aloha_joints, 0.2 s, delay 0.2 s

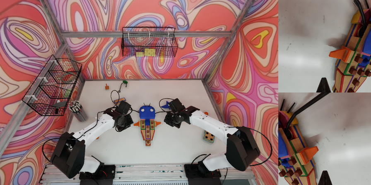R joints 30 85 56 -41 -5 57, 270 -126 91, 25 26 -93, -38 -86 -34, 0. L joints -31 81 53 -42 7 -55, 254 129 95, 23 -28 -93, 35 -87 35, 0. Camera -116 69 891, 63 -1 -78, -1 -100 0
[-0.541, 1.413, 0.925, -0.725, 0.117, -0.957, 0.00, 0.528, 1.477, 0.971, -0.709, -0.094, 0.991, 0.00]

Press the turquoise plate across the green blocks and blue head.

[-0.534, 1.408, 0.917, -0.726, 0.129, -0.952, 0.00, 0.359, 1.417, 0.986, -0.874, -0.090, 0.792, 0.27]
